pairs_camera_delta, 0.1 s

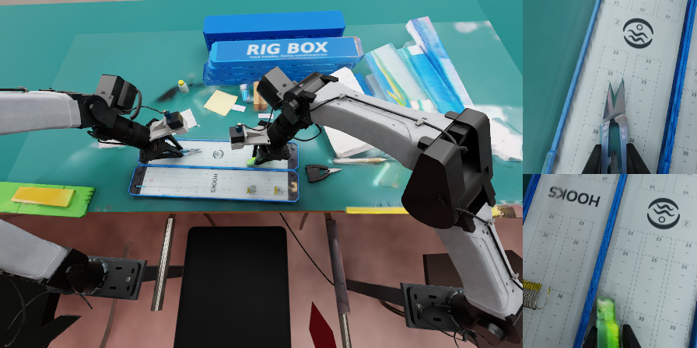R -11 -42 591, -50 50 71, -21 -86 45, 20. L -232 -63 613, 58 26 77, 19 88 -44, 21. Camera 551, -3 -38 -92

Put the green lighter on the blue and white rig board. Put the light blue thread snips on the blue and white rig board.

R: position x=-4 y=-7 z=+19 rotation rx=+3.3 ry=-0.7 rz=+1.2 grip=-20 | L: position x=+6 y=-3 z=+5 rotation rx=+2.9 ry=+1.2 rz=+1.0 grip=-21
